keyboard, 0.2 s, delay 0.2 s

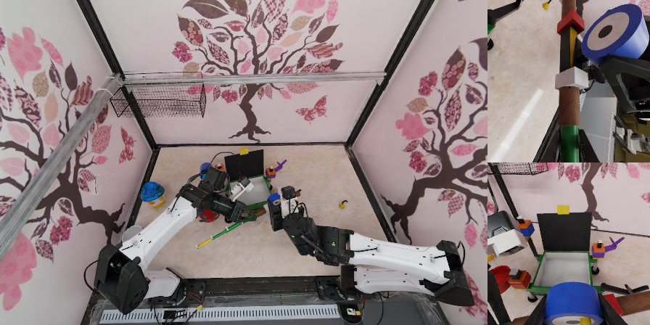R 104 616 346, -33 29 90, 94 4 34, 48. L 20 660 311, 85 52 -12, 36 -73 -58, 15. Camera 888, -1 77 64, 100 1 0

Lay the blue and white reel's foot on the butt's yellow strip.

R> r1 w1 q3 x43 L> x15
